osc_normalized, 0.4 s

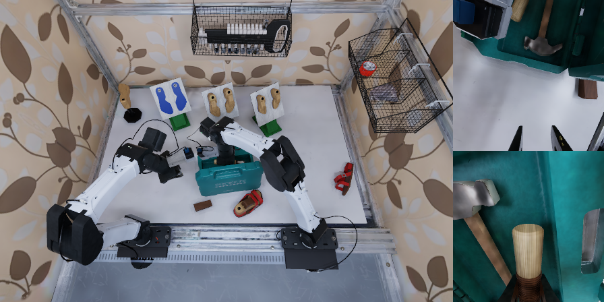R 299 -5 53, 0 -6 -100, 100 -5 0, 20. L 217 176 131, 13 -39 -91, -92 -40 4, 27. Camera -122 -27 947, 47 3 -88, 1 -100 -2

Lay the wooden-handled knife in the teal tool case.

[-0.008, -0.003, -0.085, 0.003, 0.002, 0.003, 1.00, 0.000, 0.000, 0.000, 0.000, 0.000, 0.000, 0.44]
